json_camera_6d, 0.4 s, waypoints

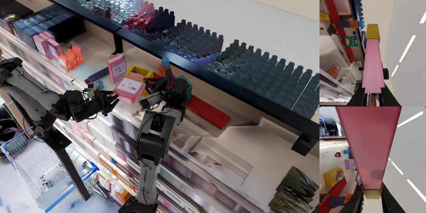R -58 -99 1075, -79 -46 41, 1 -67 -75, 36. L -167 -48 1030, 81 -44 39, 1 -66 -75, 21. Camera 1023, 0 -66 -75
{"right": {"position": [-0.058, -0.099, 1.075], "rotation": [-0.616, 0.584, -0.528, 0.008, -0.666, -0.746], "gripper": 0.036}, "left": {"position": [-0.167, -0.048, 1.030], "rotation": [-0.589, -0.612, 0.528, 0.007, -0.657, -0.754], "gripper": 0.021}}

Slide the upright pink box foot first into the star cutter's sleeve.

{"right": {"position": [-0.058, -0.101, 1.071], "rotation": [-0.618, 0.591, -0.519, 0.004, -0.657, -0.754], "gripper": 0.000}, "left": {"position": [-0.151, -0.066, 1.043], "rotation": [-0.598, -0.604, 0.527, 0.002, -0.658, -0.753], "gripper": 0.000}}
